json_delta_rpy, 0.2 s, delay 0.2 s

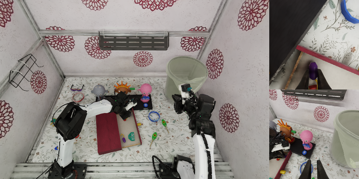R 298 -282 308, 87 37 -32, 39 -92 0, 11. L 342 -25 34, 19 -41 -89, -81 -58 10, 14. Camera -134 -58 887, 64 -1 -77, -1 -100 1

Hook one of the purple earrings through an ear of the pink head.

{"left": {"position": {"x": 0.5, "y": 0.2, "z": 24.4}, "rotation": {"roll": 0.0, "pitch": -3.2, "yaw": -2.4}, "grip": 0.00}}
